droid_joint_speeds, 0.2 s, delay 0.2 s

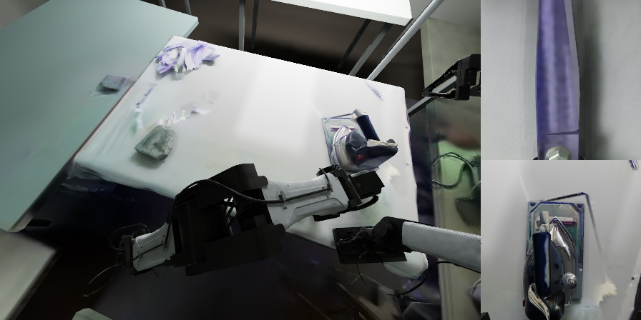R joints -14 77 98 -83 -5 -11, 276 -362 318, 47 -2 -88, -2 -100 1, 95. L joints -77 132 100 -43 2 4, 110 -177 14, 3 -26 -97, -99 -15 1, 23. Camera 38 78 562, 39 -3 -92, -4 -100 2

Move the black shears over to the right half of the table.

[0.00, 0.00, 0.00, 0.00, 0.00, 0.00, 0.00, 0.01, 0.02, 0.02, -0.02, 0.03, 0.00, 1.00]
